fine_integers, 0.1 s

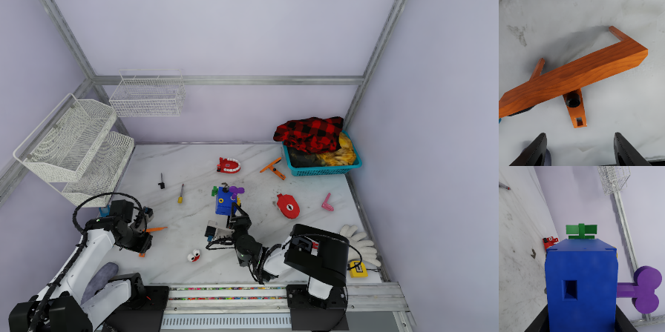R 255 -16 171, 96 29 -2, 11 -30 95, 47. L 168 327 72, 15 5 -99, -27 -96 -9, 61. Camera -105 -70 883, 62 -1 -79, -1 -100 1
25478,-1589,17109,13459,13102,16347,4663,16770,32727,7233,-30363,4210,-2132,6138

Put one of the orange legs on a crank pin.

25477,-1589,17086,13456,13113,16335,0,16792,33222,7224,-30088,4069,-2305,6178
